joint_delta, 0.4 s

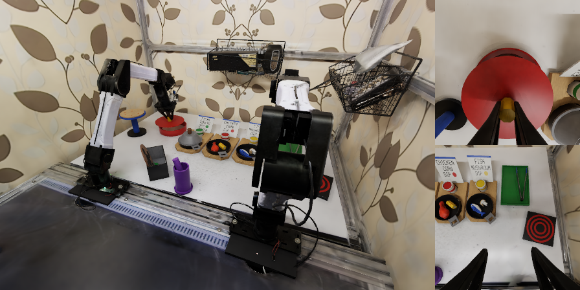R joints 4 55 56 -56 2 3, 251 -297 201, 56 0 -83, 0 -100 0, 68. L joints -1 124 106 -57 0 1, 485 303 89, 26 0 -97, -1 -100 0, 22. Camera -390 -300 533, 80 29 -52, 34 -94 0

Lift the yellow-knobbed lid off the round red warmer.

R500500500500500500501 L495205174540499499489
